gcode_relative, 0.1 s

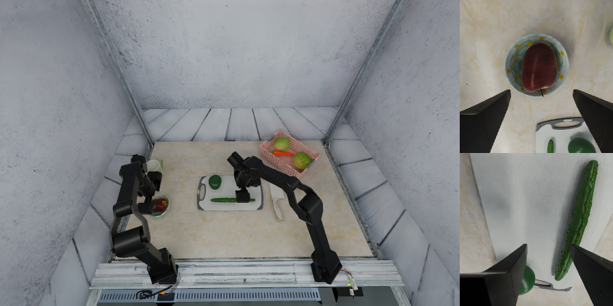R 356 16 72, 13 19 -97, -99 -5 -15, 51. L 278 394 127, 9 0 -100, 100 -3 9, 77. Camera -128 57 902, 66 0 -76, -1 -100 -1

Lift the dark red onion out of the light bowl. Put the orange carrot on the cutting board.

T1 G91 G1 X19.2 Y-19.2 Z7.4 A0.9 B-1.3 C-0.4 S50.5
T2 G91 G1 X0.0 Y0.0 Z0.0 A0.0 B0.0 C0.0 S78.4
